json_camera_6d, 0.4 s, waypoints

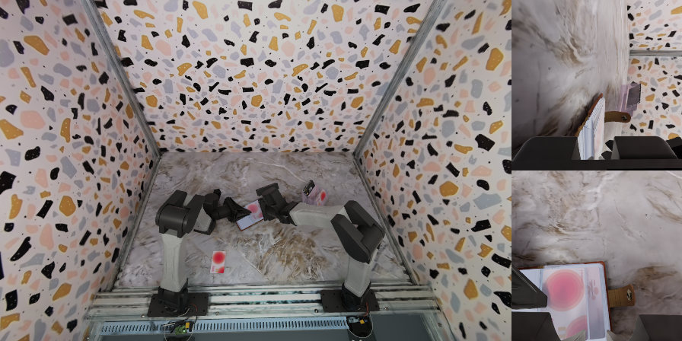R 48 200 964, -33 1 94, 90 -30 32, 23. L -32 196 967, 81 -14 57, 31 -73 -61, 6. Camera 883, 3 -66 -75
{"right": {"position": [0.048, 0.200, 0.964], "rotation": [-0.286, -0.954, -0.091, 0.899, -0.300, 0.319], "gripper": 0.023}, "left": {"position": [-0.032, 0.196, 0.967], "rotation": [-0.506, -0.668, 0.547, 0.306, -0.731, -0.610], "gripper": 0.006}}

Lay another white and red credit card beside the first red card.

{"right": {"position": [0.054, 0.210, 0.969], "rotation": [-0.309, -0.949, -0.059, 0.900, -0.312, 0.305], "gripper": 0.024}, "left": {"position": [-0.033, 0.199, 0.967], "rotation": [-0.506, -0.651, 0.565, 0.315, -0.750, -0.582], "gripper": 0.006}}
